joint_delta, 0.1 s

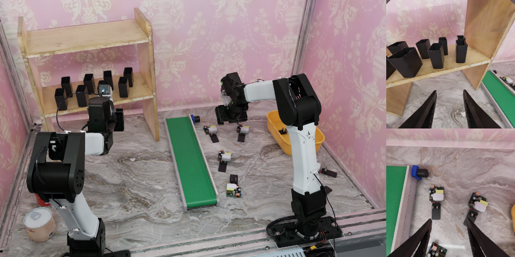R joints 15 113 82 -25 6 10, 490 -198 89, 57 4 -82, 5 -100 -1, 64. L joints -12 77 41 23 -6 1, 420 227 224, 97 -11 -22, -12 -99 -3, 49. Camera -587 152 852, 80 -16 -58, -20 -98 0

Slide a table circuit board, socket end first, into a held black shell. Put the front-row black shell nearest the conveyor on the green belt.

R515604692300500529499 L489511558465520490499
